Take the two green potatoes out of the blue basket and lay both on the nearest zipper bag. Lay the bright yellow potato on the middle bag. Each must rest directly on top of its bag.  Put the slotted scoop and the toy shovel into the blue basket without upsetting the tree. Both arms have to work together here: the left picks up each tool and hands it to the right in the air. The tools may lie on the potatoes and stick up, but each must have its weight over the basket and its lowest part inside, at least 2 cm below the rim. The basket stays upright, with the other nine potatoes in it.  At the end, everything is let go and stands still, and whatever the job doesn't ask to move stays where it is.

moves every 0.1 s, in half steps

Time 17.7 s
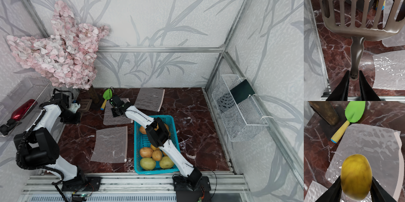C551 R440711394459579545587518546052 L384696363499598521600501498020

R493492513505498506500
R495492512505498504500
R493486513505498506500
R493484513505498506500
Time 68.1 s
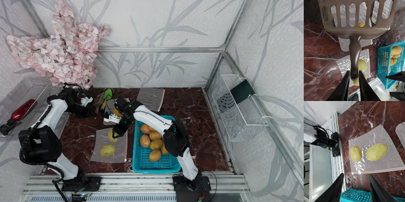C551 R452685336444578472518544588054 L415686369545587522589456492019

R521446541481520537500 L590464513500502453500
R519448533483518533500 L579468514500500457500
R525448539482520534500 L586468514501502454500
R525446541481520537500 L591470512502502452500
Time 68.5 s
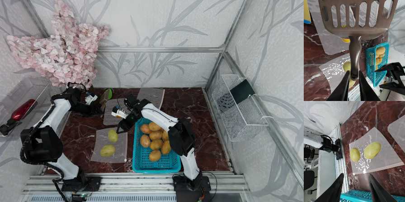C551 R457683342433569471522555580054 L426681370559577522580441491019

R522448534484516535500 L581476508500502457500
R525448539484518535500 L584478502500502453500
R525446541482518536500 L589472502502502452500
R522446534485516532500 L578472498504502455500
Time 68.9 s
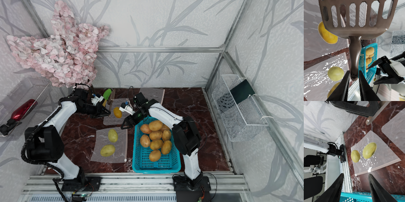C551 R463682348422556472524568569054 L439682370575564519566425493019

R527446540484518535500 L584460497508502453500
R530444541484518535500 L587452498511502452500
R527446536487516531500 L578452498511502456500
R530444541486518534500 L582452498512504453500
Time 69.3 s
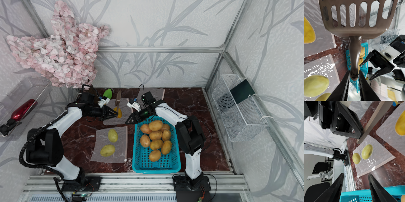C551 R468681353415546475524577559054 L450681368584551519553415493019

R533444542484518535500 L586450501513502451500
R529446535487516531500 L576452499513502455500
R533444542488518533500 L581444501515504454500
R535442543488518533500 L583436505517504451500
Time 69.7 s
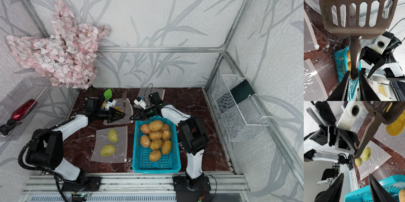C551 R474680359408533481521587545054 L464681366592533519535406495019

R533442537491514531500 L572440504517504455500
R536440544490516532500 L576442499517504453500
R536440544490518532500 L578446503516502452500
R533444537493516530500 L570456500514502457500
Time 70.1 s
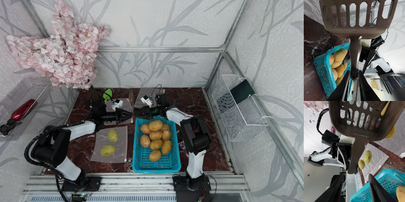C551 R479679365403522487517593533054 L475678365597516518518402492019

R535440543493516530500 L542458503513500469500
R534436541496516531500 L512452510516496478500
R536440540495514530500 L498456510518494486500
R526452529499510521500 L497472508513496491500
